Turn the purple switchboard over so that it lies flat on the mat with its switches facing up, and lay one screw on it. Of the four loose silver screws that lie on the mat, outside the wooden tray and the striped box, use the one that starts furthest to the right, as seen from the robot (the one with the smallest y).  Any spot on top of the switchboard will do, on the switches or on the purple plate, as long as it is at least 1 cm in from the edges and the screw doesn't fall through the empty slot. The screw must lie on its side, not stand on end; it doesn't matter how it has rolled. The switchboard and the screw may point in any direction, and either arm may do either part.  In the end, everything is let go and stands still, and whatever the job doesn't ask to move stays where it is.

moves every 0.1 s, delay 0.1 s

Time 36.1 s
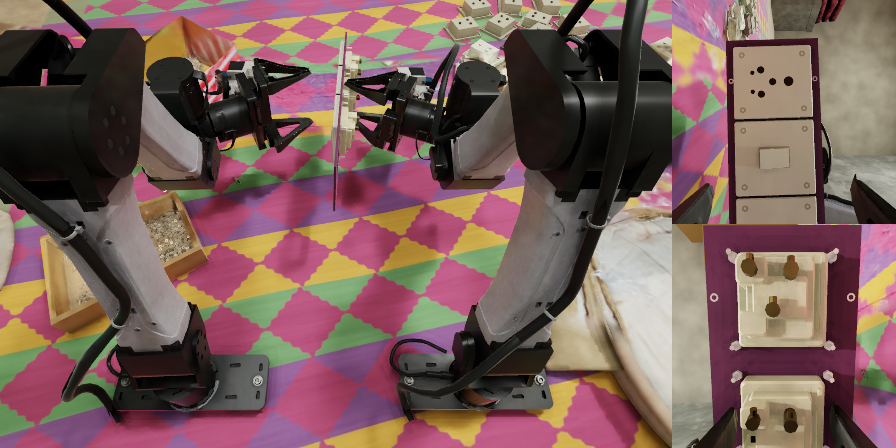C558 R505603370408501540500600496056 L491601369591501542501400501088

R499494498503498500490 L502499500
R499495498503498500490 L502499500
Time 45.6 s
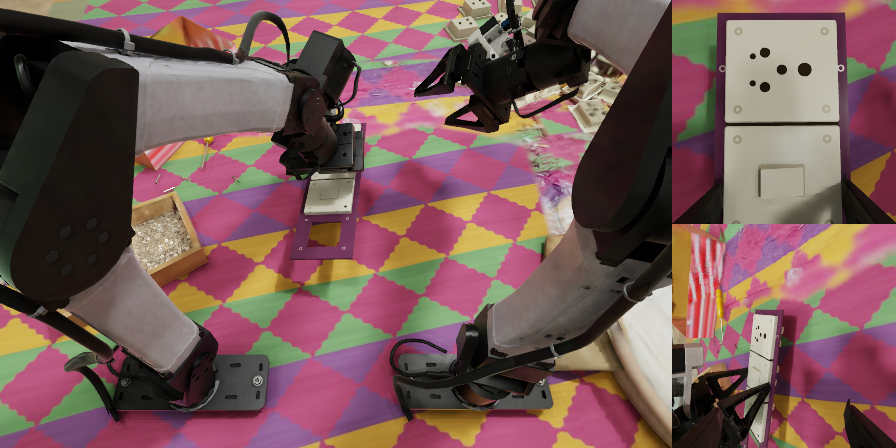C558 R539601364442573535578563497075 L500626353516591538599486490075

R510488503506500494500 L479507523509487516490
R508487503505500496500 L481510522508487508490
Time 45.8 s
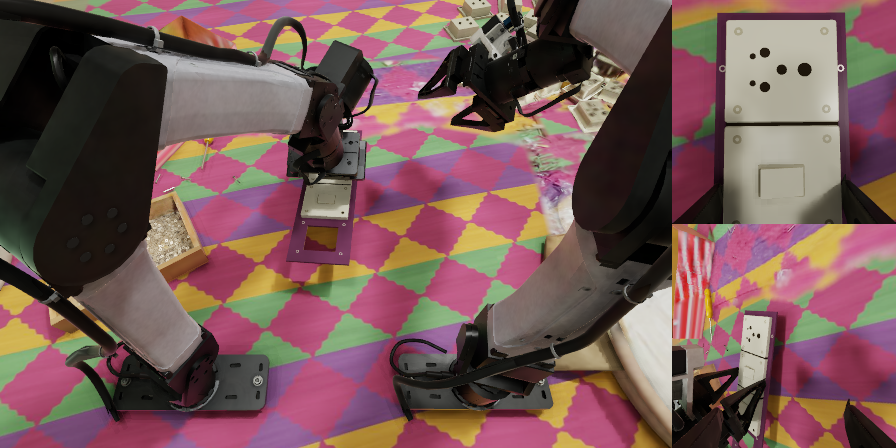C558 R540602364444575535580561498075 L499629354506591541599498490075

R507486503505500497500 L483515520507487503490
R506486503506500498500 L482524513503488503490
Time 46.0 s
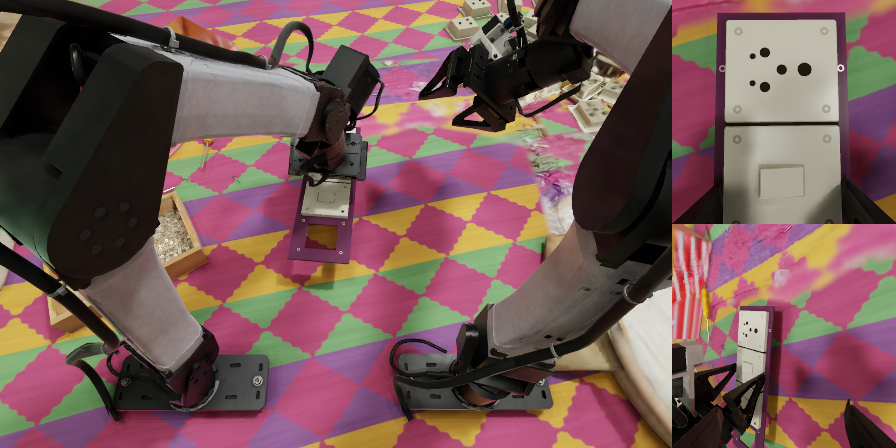C558 R540602364444576535580560497075 L499629356506589545600498491075

R505485503506500498500 L481521509501489503490
R505485503505500499500 L483512509501489502490
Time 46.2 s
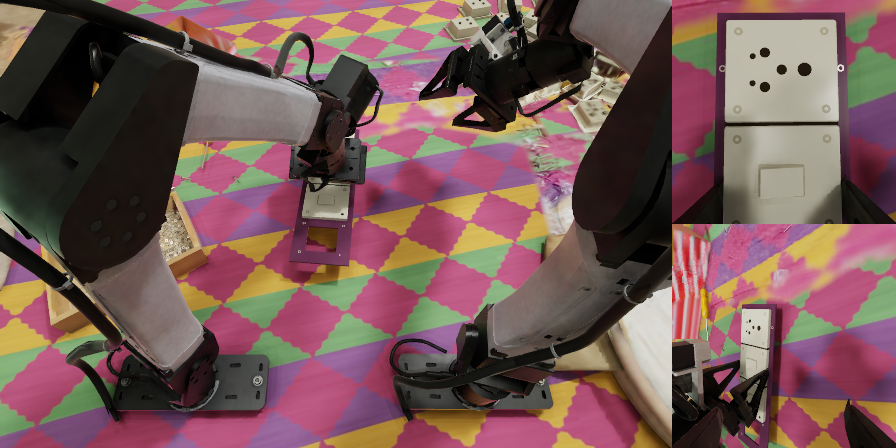C558 R540602364445576535580560497075 L499634356504590544600500491075

R505485503505500499500 L484503511502489501490
R505485503506500499500 L484503510502489501490
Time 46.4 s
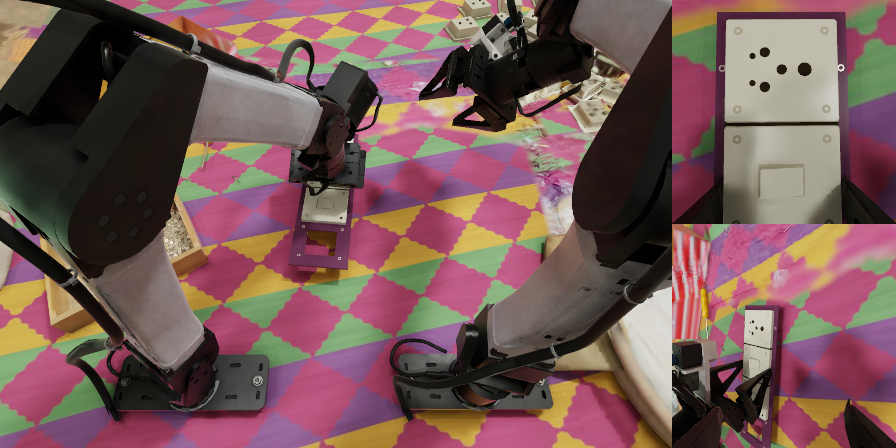C558 R540602364445576535580560497075 L499634356504590544600500491075

R505485503506500498500 L485503510502489501490
R505486503505500499500 L485503510502489501490
R505486503505500499500 L485503510502489501490
R505485503506500499500 L484503510502489501490
R505486503506500499500 L484503511502489501490
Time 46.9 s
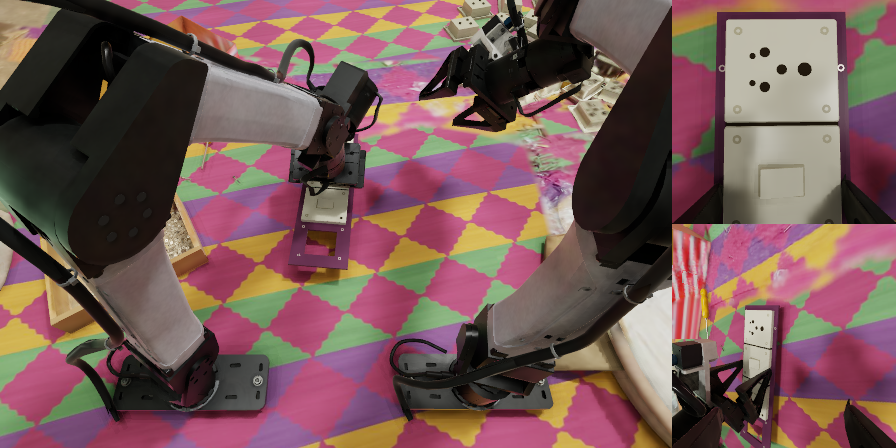C558 R540602364445576535580560497075 L498634356504590544600500491075

R505486503505500499500 L486502509501490501490
R505486503505500499500 L487502508501490500490
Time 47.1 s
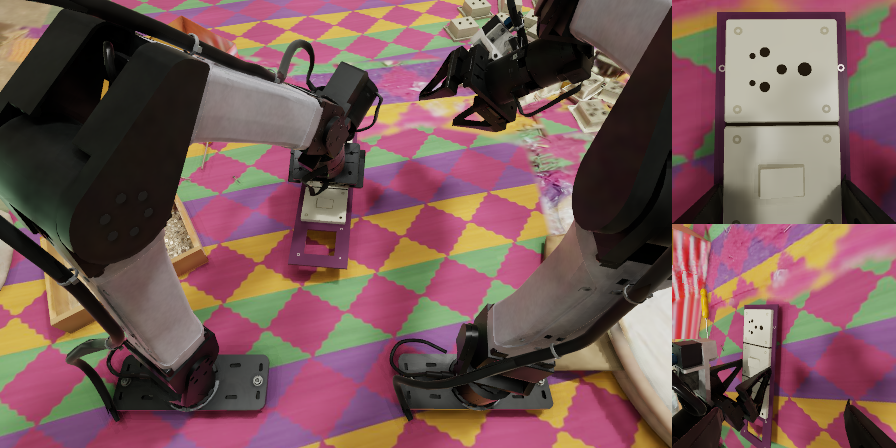C558 R540602364445576535580560498075 L498634356503589545600501491075

R505485503506500499500 L488502508501490500490
R505485503506500499500 L487502508501490500490
R505486503505500499500 L487502508501490500490
R505486503505500499500 L487502508501490500490
R505485503506500499500 L487502508501490500490
R505486503506500499500 L487502508501490500490
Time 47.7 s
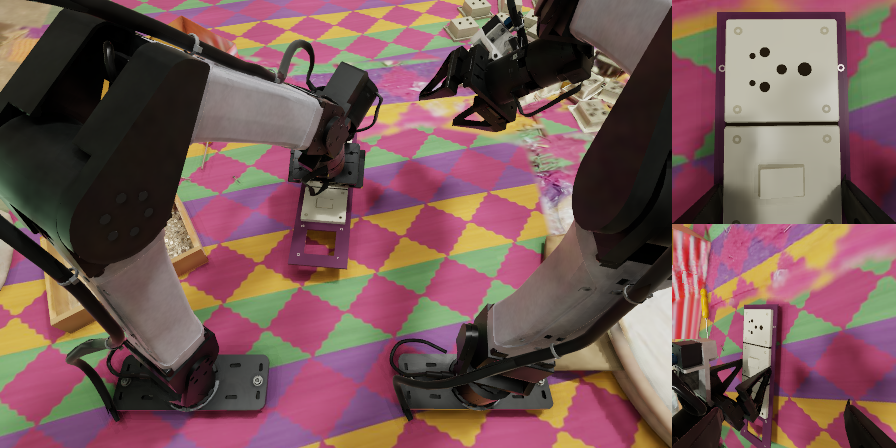C558 R540602364445576535580560498075 L498634357502589545600501493075

R505486503505500499500 L489502507501491500490
R505486503505500499500 L491501506501493500490
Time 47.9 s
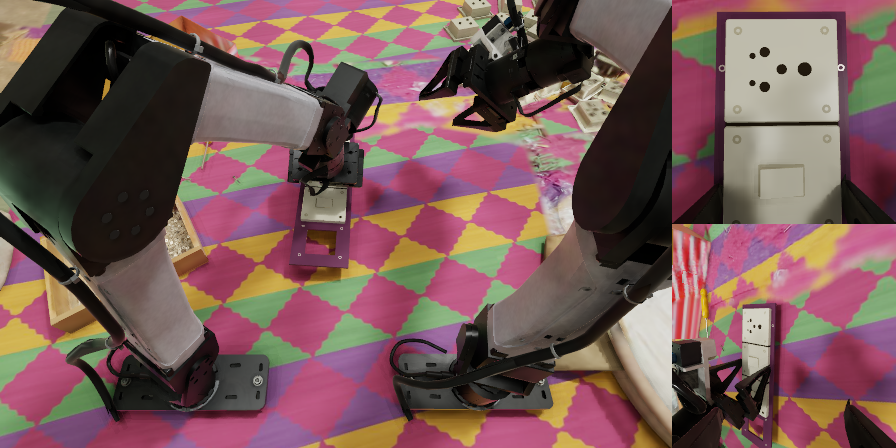C558 R540602364445576535580560498075 L497634357501589545600501497075

R505486503506500499500 L494501504500495500490
R505485503506500499500 L496500503
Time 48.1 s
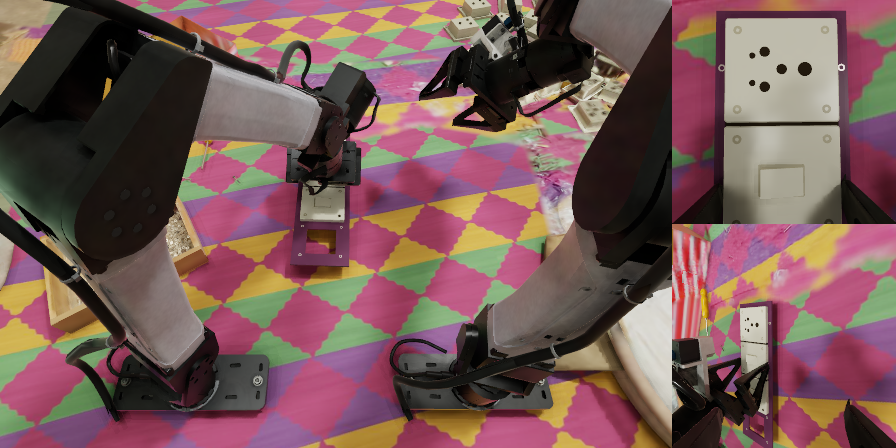C558 R540602364445576535580560498075 L496634357500589546600501498075

R505486503505500499500 L496500503
R505486503505500499500 L496500503
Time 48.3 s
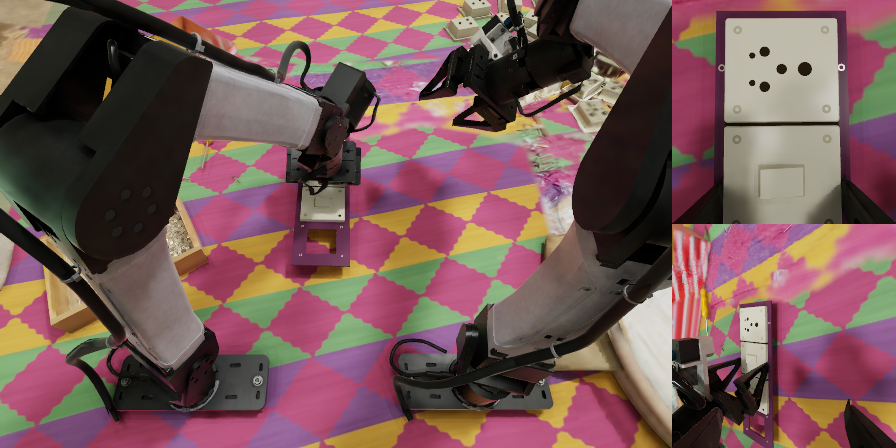C558 R540602364445576535580560498075 L496634357500589546600501498075

R505485503506500499500 L496500503
R505485503506500499500 L496500503
R505486503505500499500 L496500503
R505486503505500499500 L497500503
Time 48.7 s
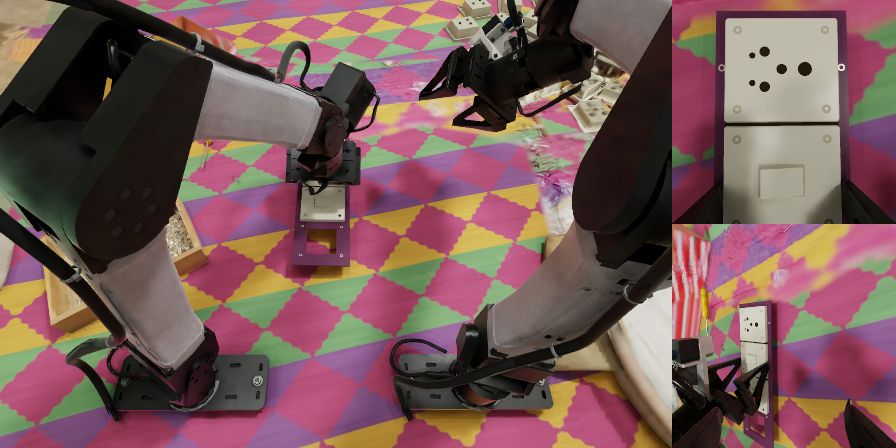C558 R540602364445576535580560498075 L496635358500589546600501499075

R505486503506500499500 L498500502
R505486503506500499500
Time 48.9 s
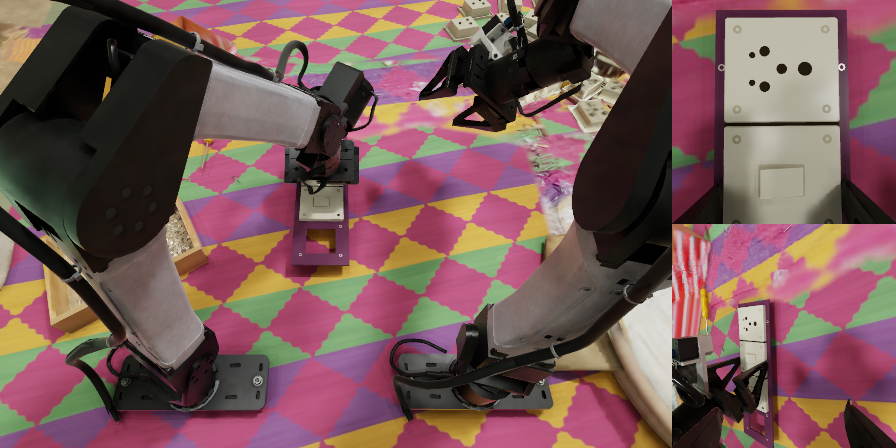C558 R540602364445576535580560498075 L495635358500589546600501500075

R505486503505500499500
R505486503505500499500 L500499501500500500514
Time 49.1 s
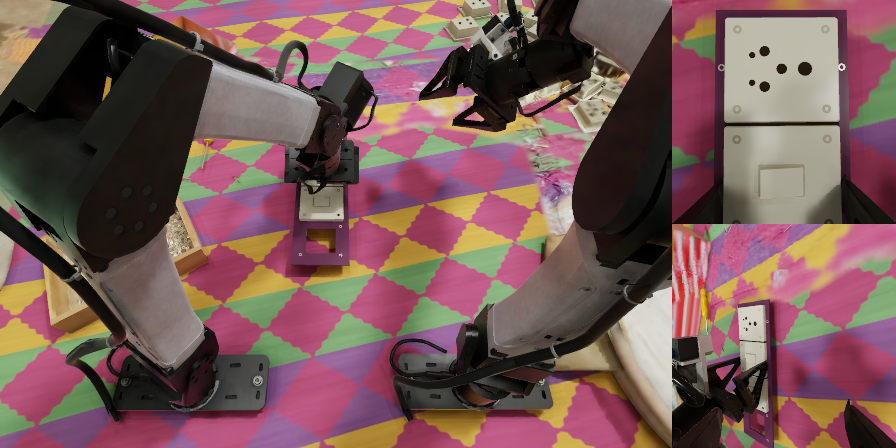C558 R540602364445576535580560498075 L495635358500589546600501500075

R505486503505500499500 L500499501500500500514
R505486503505500499500 L501499501500500500510
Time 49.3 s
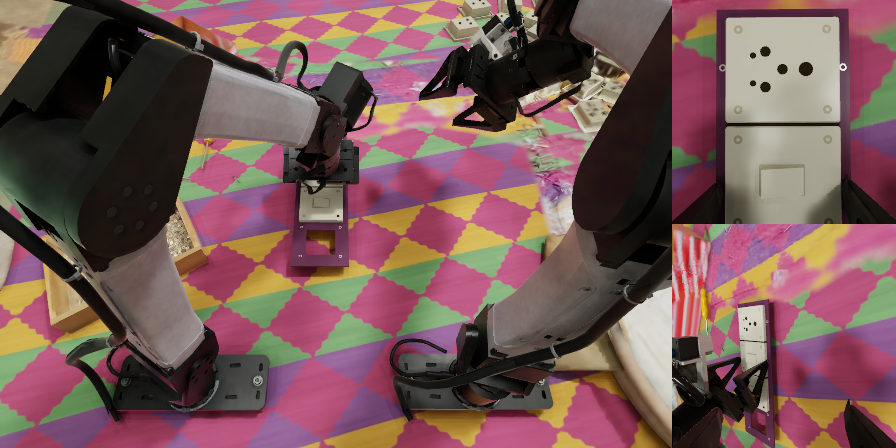C558 R540602364445576535580560498075 L495635358498589546600501501087

R505486503506500499500 L503499500
R505486503505500499500 L504498500
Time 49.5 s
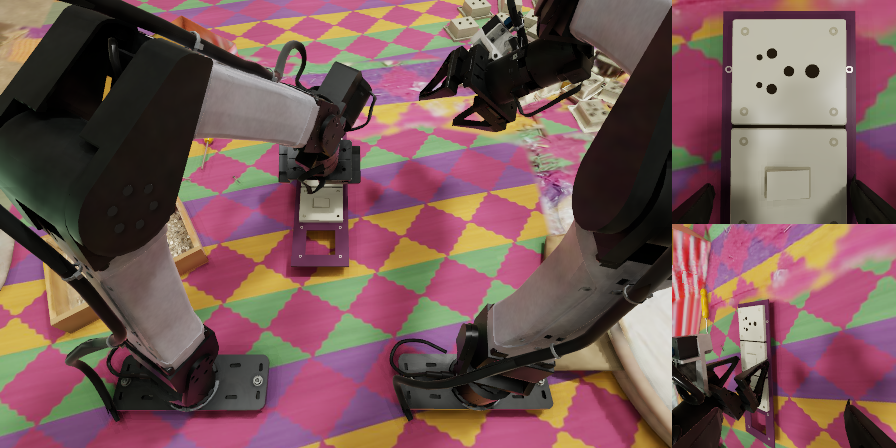C558 R540602364445576535580560498075 L494635358498589546600502501087

R505486503505500499500 L504498500
R505486503505500499500 L505483500
R505485503506500499500 L505469499
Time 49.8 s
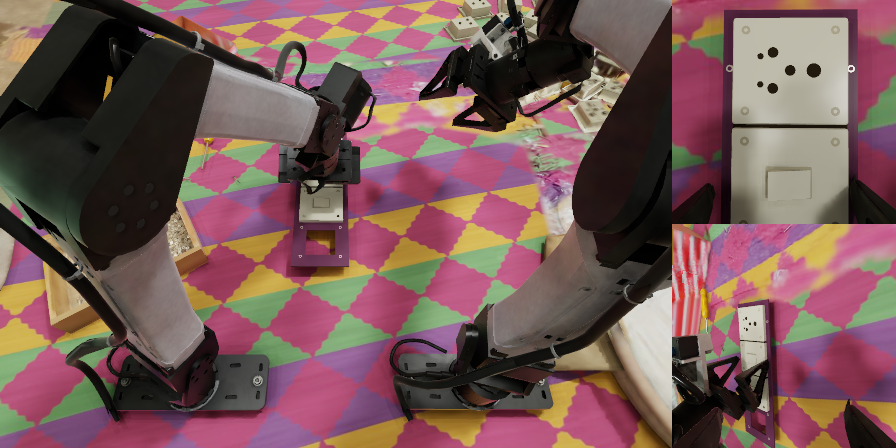C558 R540602364445576535580560498075 L494635358497590544600503501087

R505486503506500499500 L500456502502499497500
R505486503505500499500 L494445505504496496500
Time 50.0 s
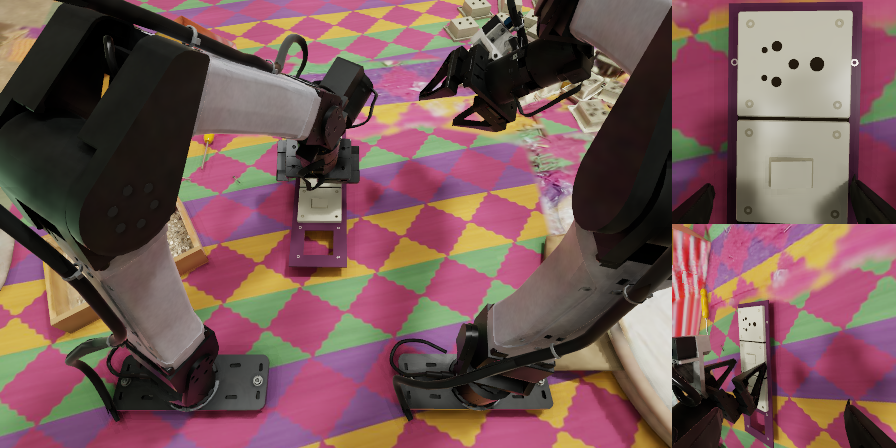C558 R540602364445576535580560498075 L493632356495591541600505502087

R505486503505500499500 L480454508504486494484
R505486503505500499500 L469469509502478494484
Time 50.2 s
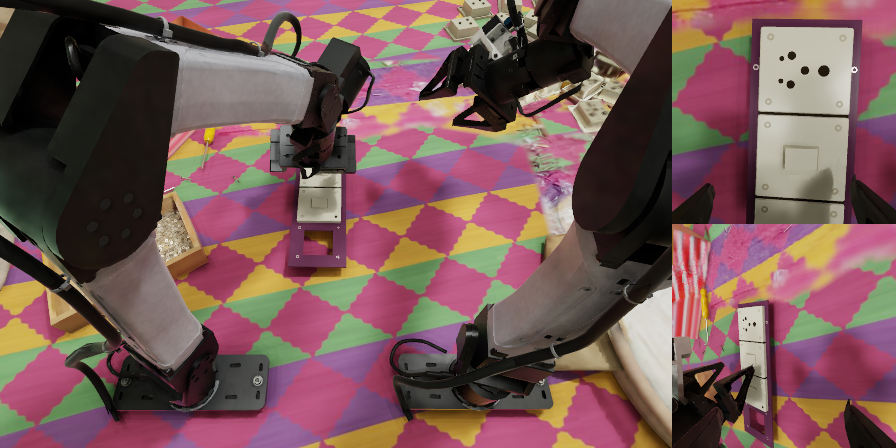C558 R540602364445576535580560498075 L488623358492591541599504511075

R505485503506500499500 L458485506500473495480
R505485503506500499500 L455490505499471495487
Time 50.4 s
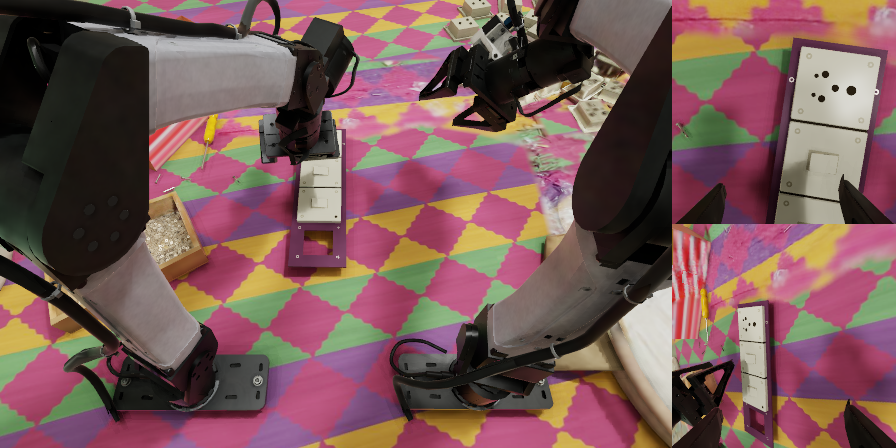C558 R540602364445576535580560498075 L481623358488592538597504522065

R505487503505500499500 L454490505500470495482
R505488503504500499500 L455491506500470495487
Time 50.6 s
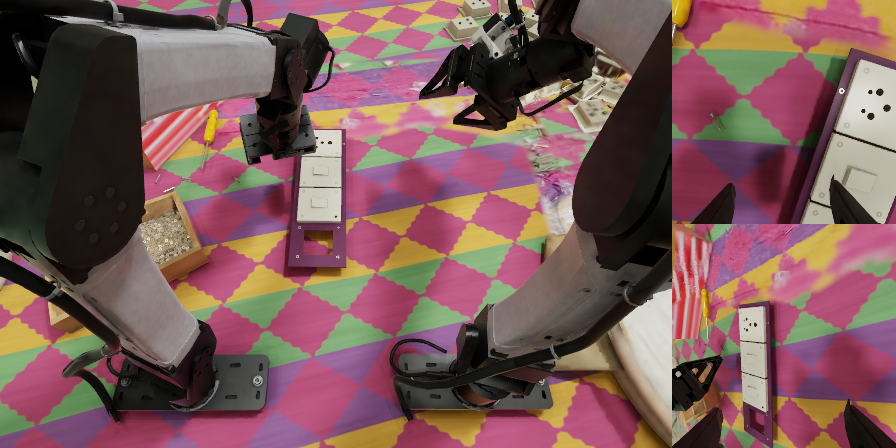C558 R540601364445575536580560499075 L470622358481593532590504543050

R505489503504500499500 L457495506499471495482
R505490502504500499500 L460499506499471495487
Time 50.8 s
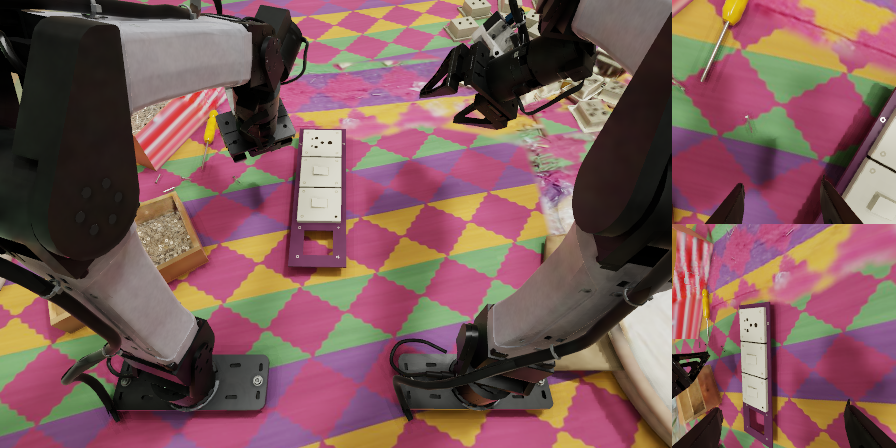C558 R540601364445575536580559499075 L463621359478593529584503554041

R504491502503500499500 L472513504499480496492
R504491502503500499500 L484523503500487497500
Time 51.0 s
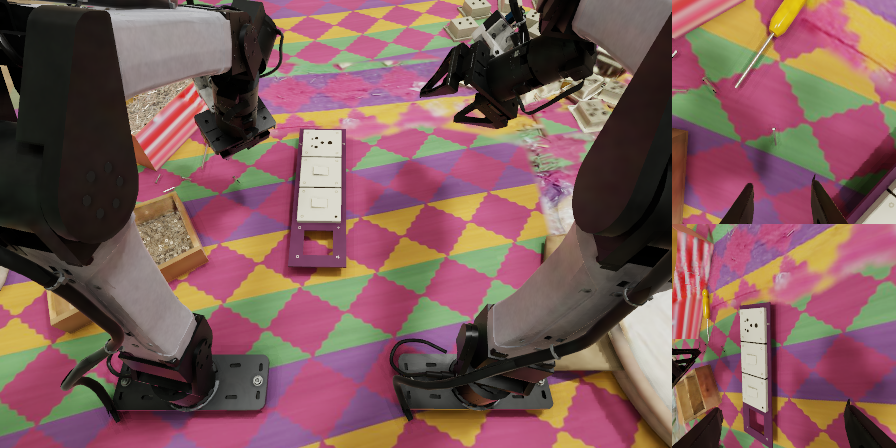C558 R540601364445575536580559499075 L456623359475594524575503566034

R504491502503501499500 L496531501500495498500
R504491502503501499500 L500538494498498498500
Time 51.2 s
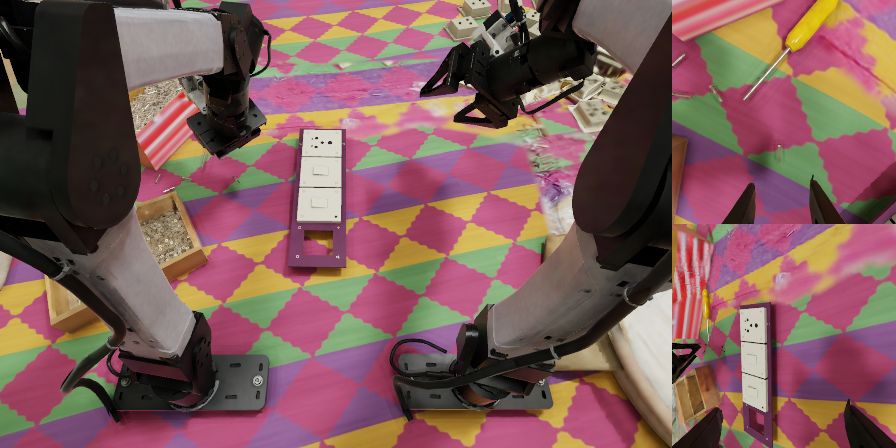C558 R540600364445575536580559499075 L455626362475593526572500569033

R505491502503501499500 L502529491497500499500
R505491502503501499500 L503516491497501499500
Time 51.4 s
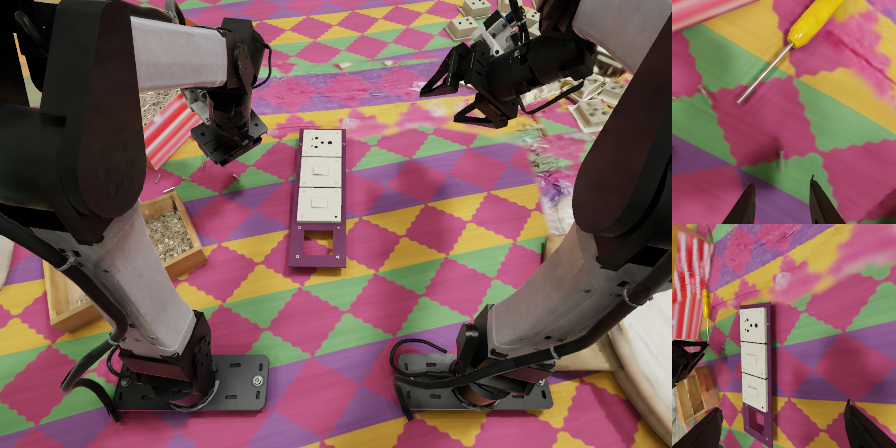C558 R540601364445575536580559499075 L454632361475594524571501570033

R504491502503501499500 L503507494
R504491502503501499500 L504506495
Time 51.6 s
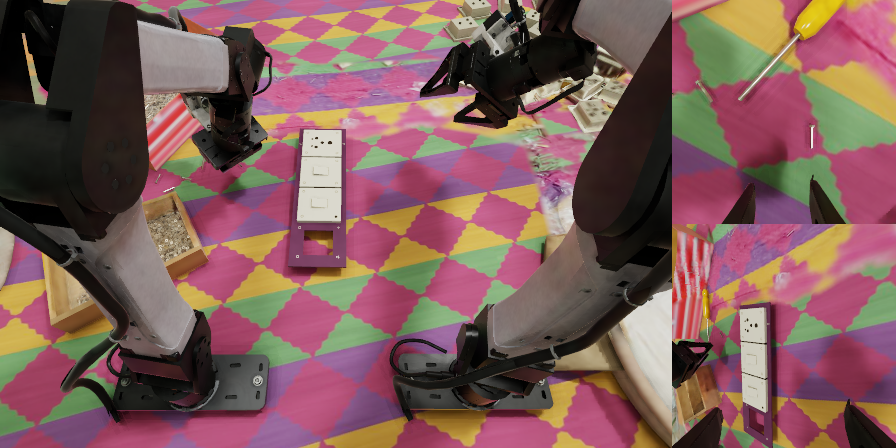C558 R540601364445575536581559499075 L454632361475594524571501570033

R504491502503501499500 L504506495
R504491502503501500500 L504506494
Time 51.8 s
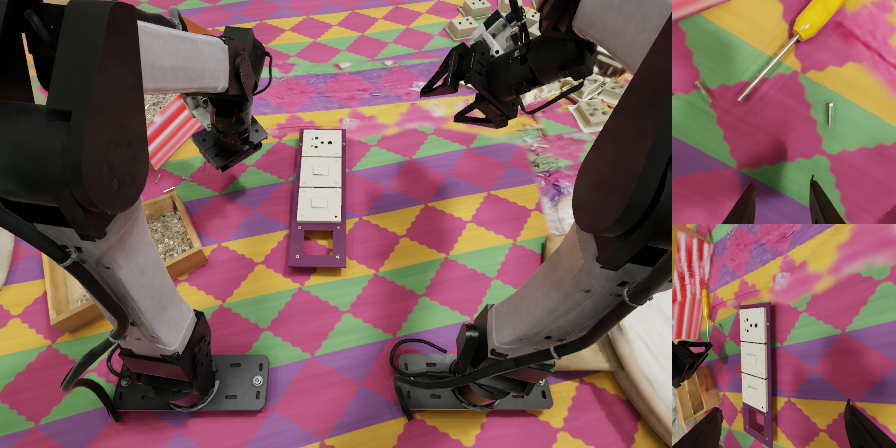C558 R540600364445575536581559499075 L454632361475594524571501570033

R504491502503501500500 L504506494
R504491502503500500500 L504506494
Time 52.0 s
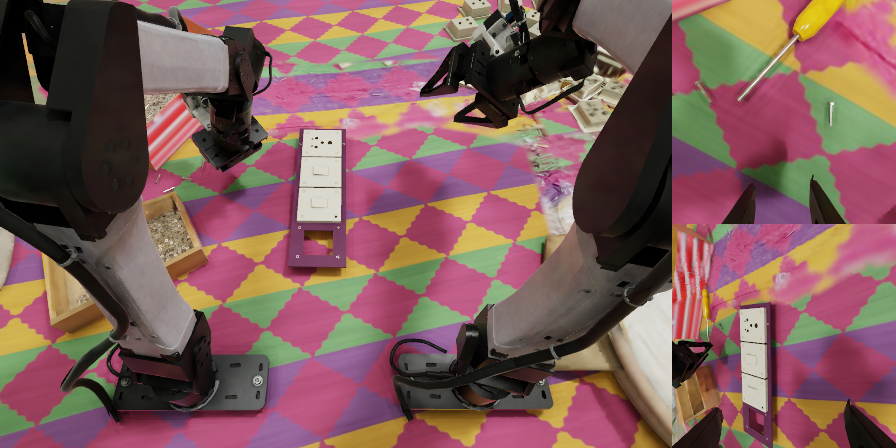C558 R540600364445575536581559499075 L454632361475594524571501570033

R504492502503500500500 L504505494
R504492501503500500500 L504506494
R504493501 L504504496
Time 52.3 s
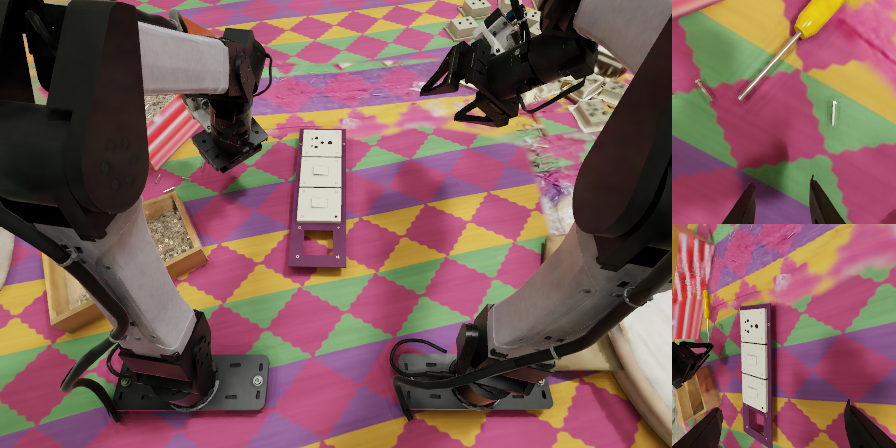C558 R541600364445575536581559500075 L454633360475594524571501570033

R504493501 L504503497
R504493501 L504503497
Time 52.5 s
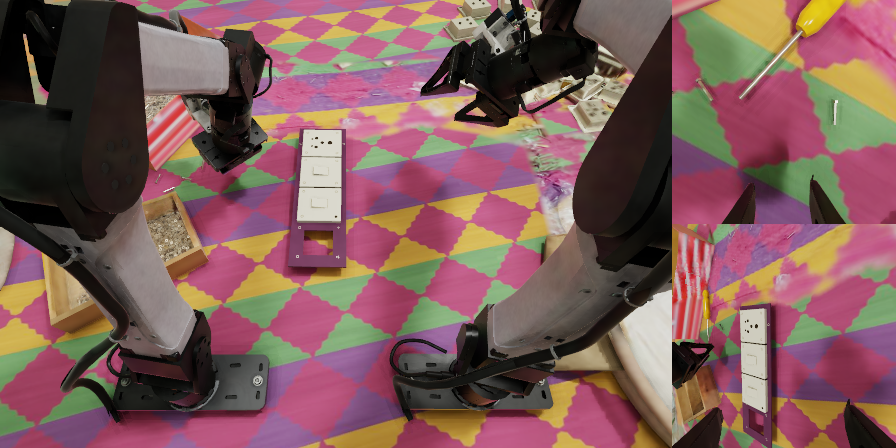C558 R541600364445575536581559500075 L454633360475594524571501570033

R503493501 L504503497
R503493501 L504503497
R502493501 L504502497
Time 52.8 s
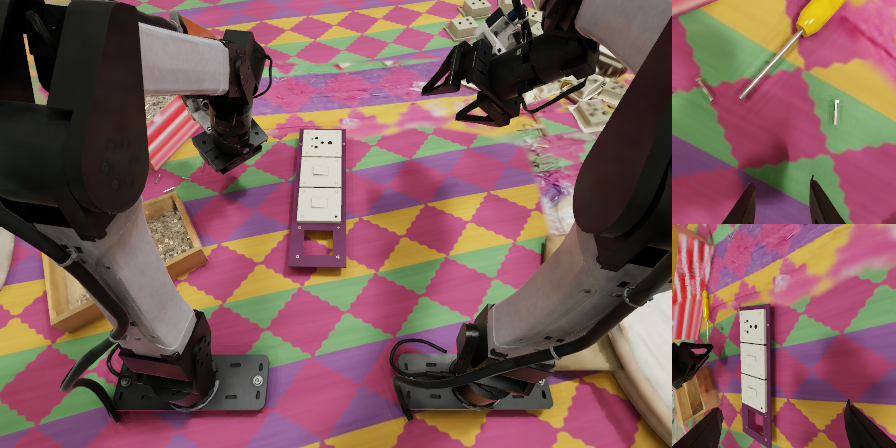C558 R541600364445575537581559500075 L454633360475594523571502570033

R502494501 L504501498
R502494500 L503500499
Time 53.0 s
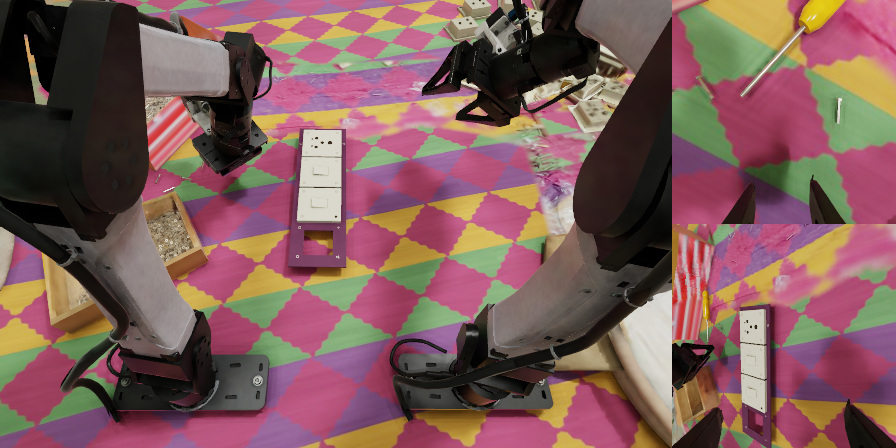C558 R541600364445575537581559500075 L454633360475594523571502570033

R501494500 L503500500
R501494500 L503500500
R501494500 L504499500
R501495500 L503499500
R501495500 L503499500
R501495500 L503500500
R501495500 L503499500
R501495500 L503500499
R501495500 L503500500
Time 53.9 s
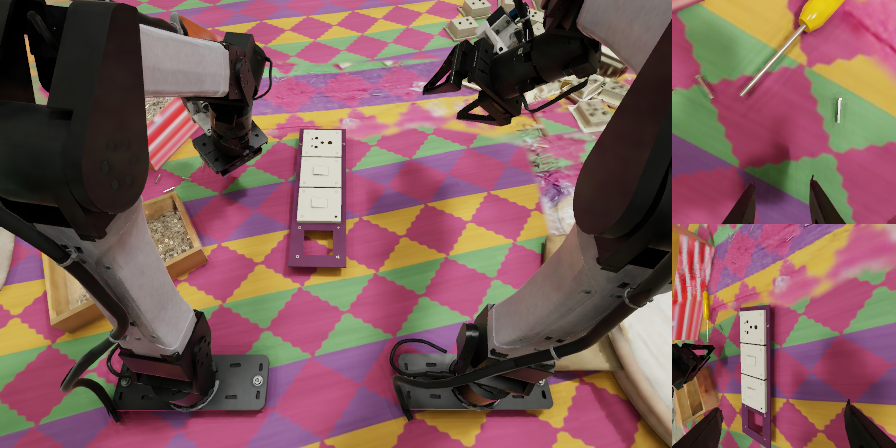C558 R542599364446575538581559500075 L454633360475594523571502570033

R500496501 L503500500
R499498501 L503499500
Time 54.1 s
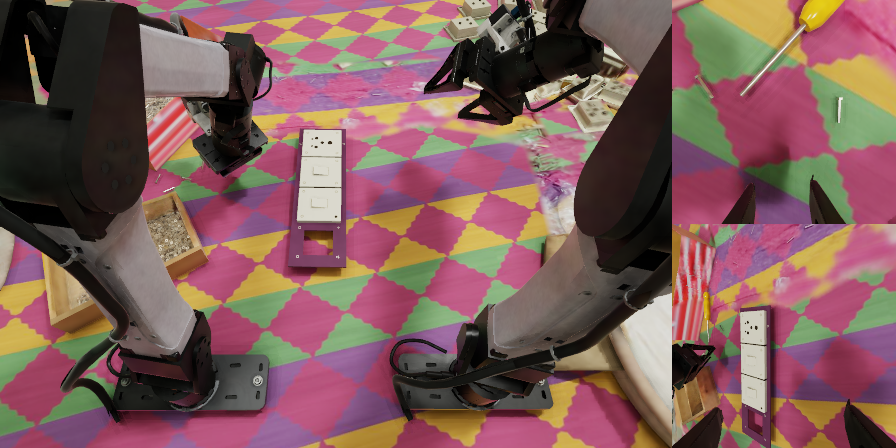C558 R542599364446575538581559501075 L454634360475594523571502570033

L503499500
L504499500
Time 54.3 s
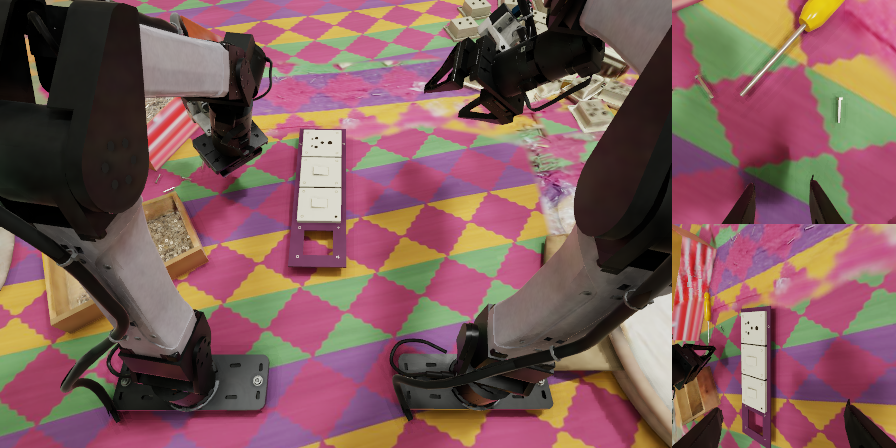C558 R542599364445575538581559501075 L454634360475594523571502570033

L503499500
L502500515
L502500530
L501500546
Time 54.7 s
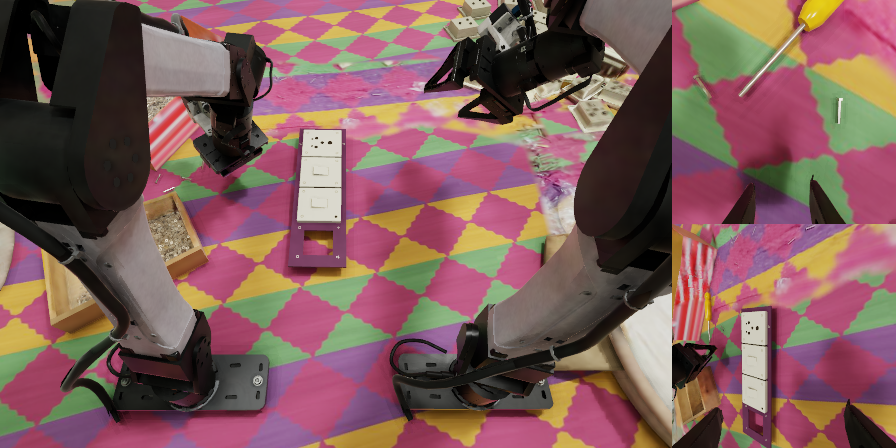C558 R542598364445575538581559501075 L454635363475594522571502570033

L499498552
L499505538
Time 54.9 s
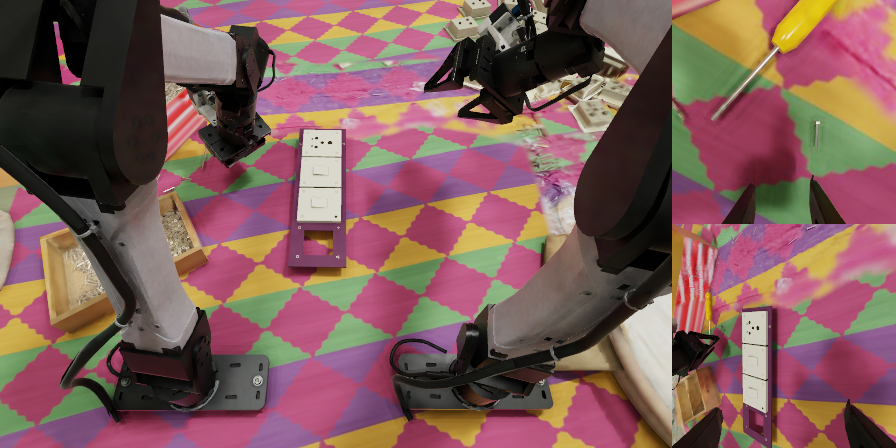C558 R541598364445574538581559501075 L454636372475594522571502571033

L500513522501503499500
L501515510500503499500
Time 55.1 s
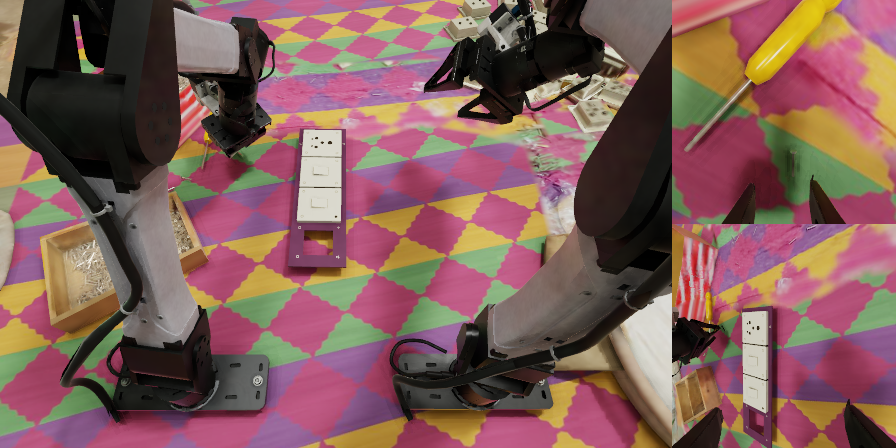C558 R541598364445574538581559501075 L454638374475594522571502571033

L501514507
L500509504
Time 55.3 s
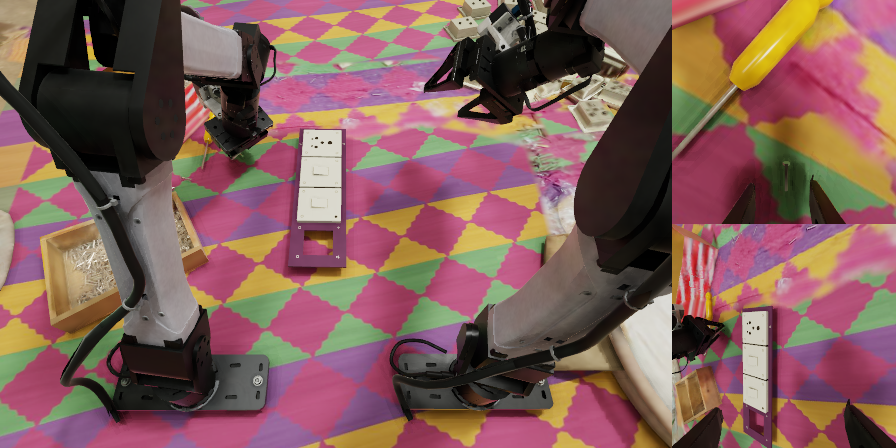C558 R541598364445574538581559501075 L454640376476594523571501570033

L499506501
L499504500
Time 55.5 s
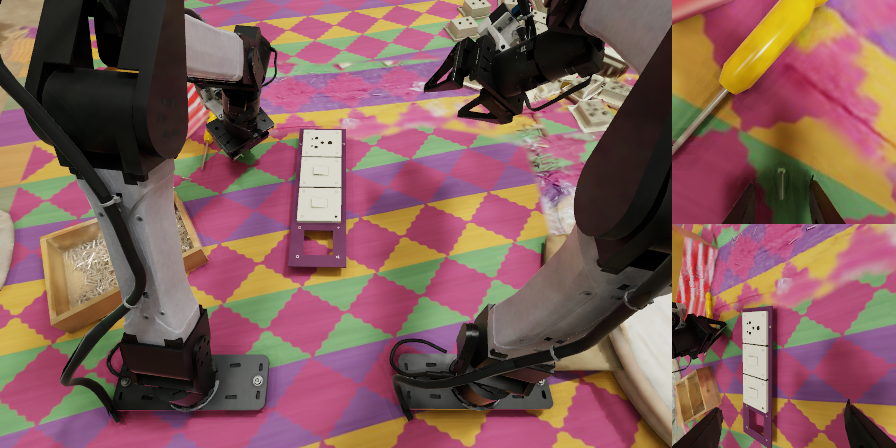C558 R541598364445574538581559501075 L454641376476594524571501570033

L499503500
L500503499
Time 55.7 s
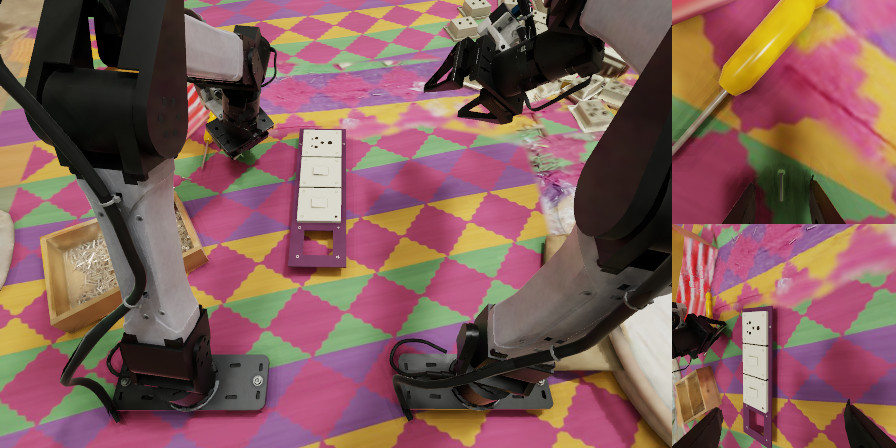C558 R541598364445574538581559501075 L454641376476594524572501570033

L500503499
L500503499
L500503499
L500503499
L499503499
L499503500
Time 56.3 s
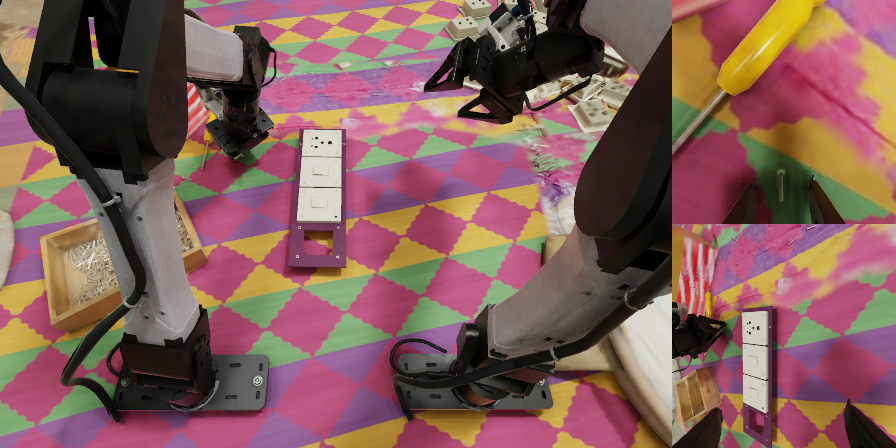C558 R541598364445574538581559501075 L454641376476594523572501569033

L500502500
hold
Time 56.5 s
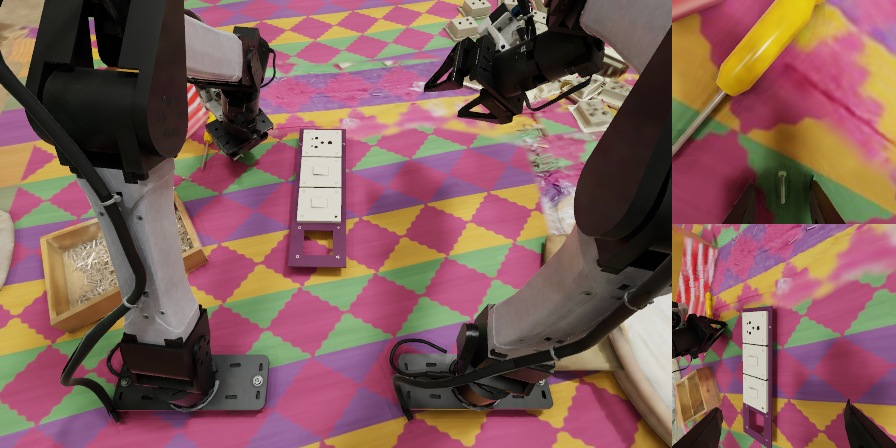C558 R541598364445574538581559501075 L454642376476594523572501569033

hold
L500501500500500500468
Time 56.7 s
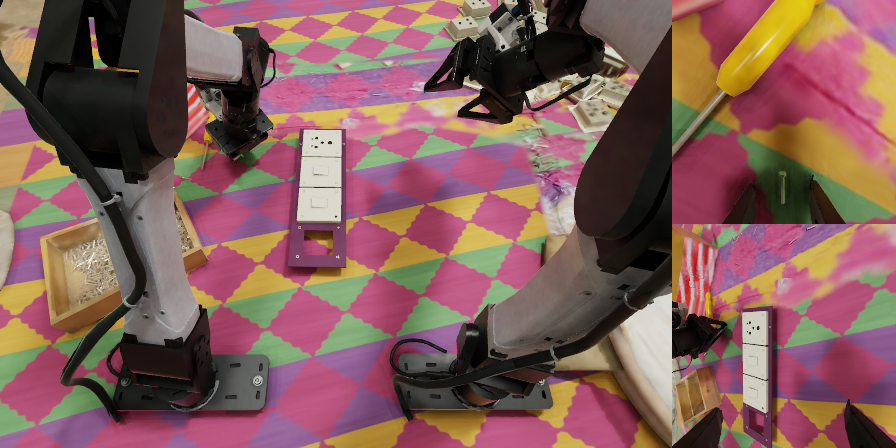C558 R541598364445574538581559501075 L454642376476594523572501569022

L500501500500500500468
L500501499500500500490
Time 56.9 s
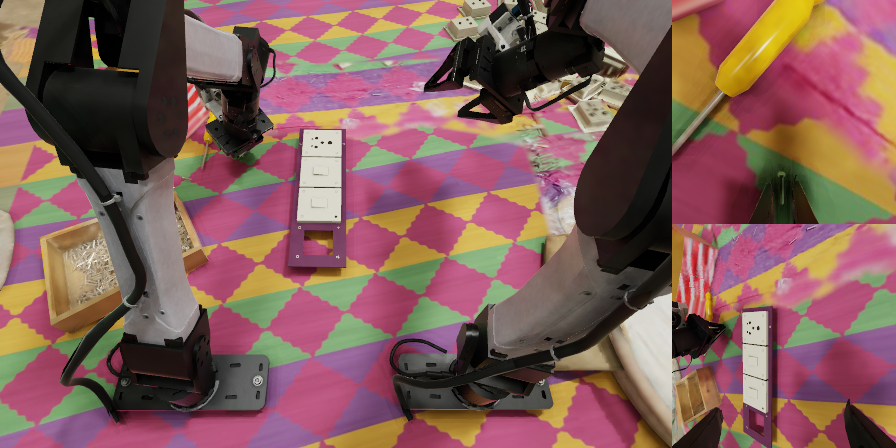C558 R541598364445574538581559501075 L454642376476594523572501569003

hold
hold
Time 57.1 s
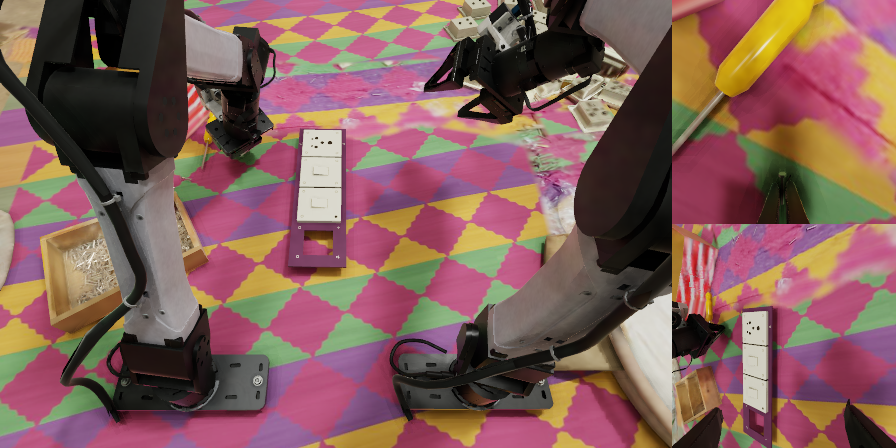C558 R541598364445574538581559501075 L454642376476594523572501569003

hold
L500484499
L499468498
L506446501
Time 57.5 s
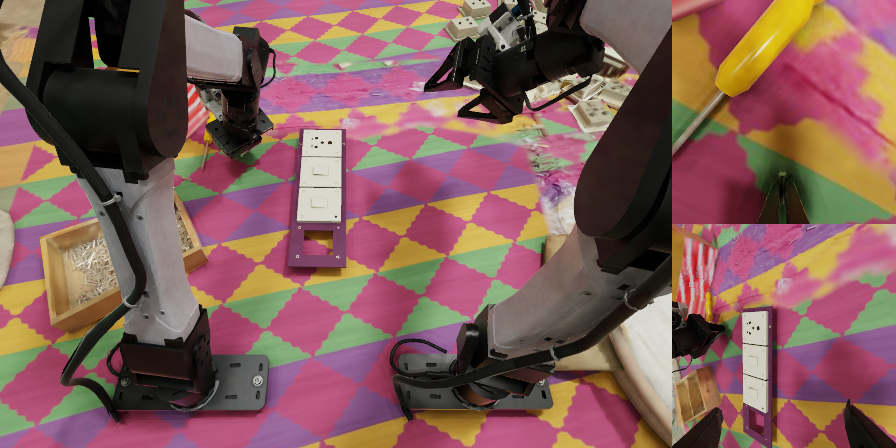C558 R541598364445574538581559501075 L454641374476595519572505569003

L514425511506500499498
L539430519511500499498
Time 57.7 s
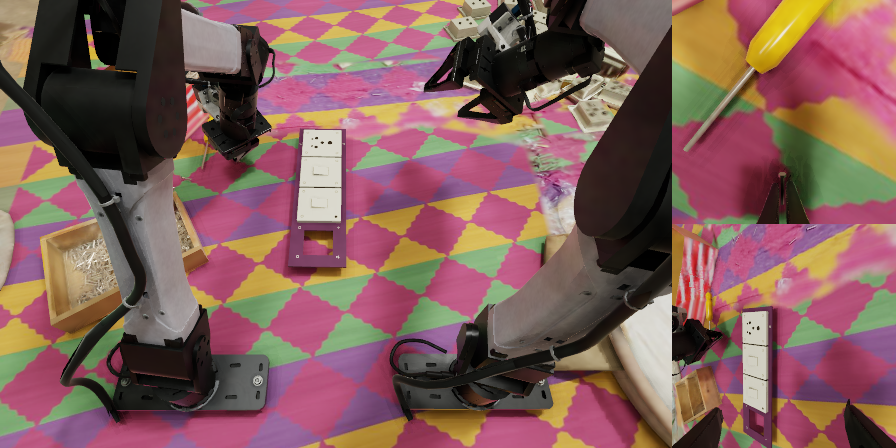C558 R541598364445574538581559501075 L455632373476596515572508569003

L561447520512500498498
L577469512509500499498
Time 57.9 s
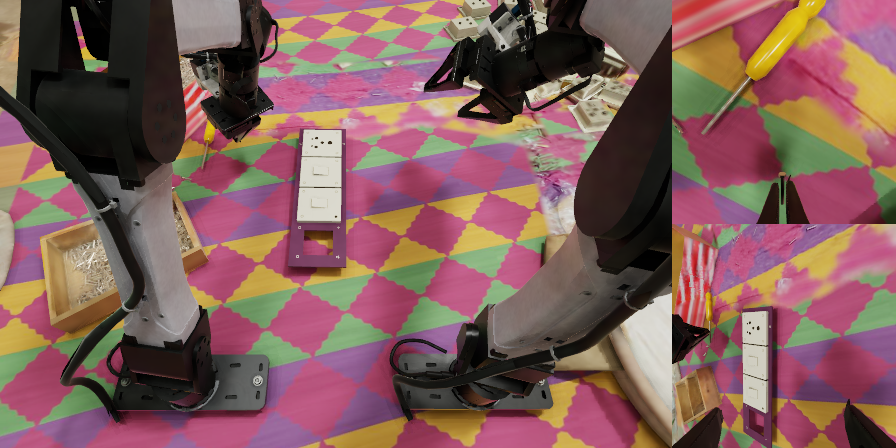C558 R541598364445574538581559501075 L466625375477595520575504566003

L577483509506497499498
L570493508505495500498
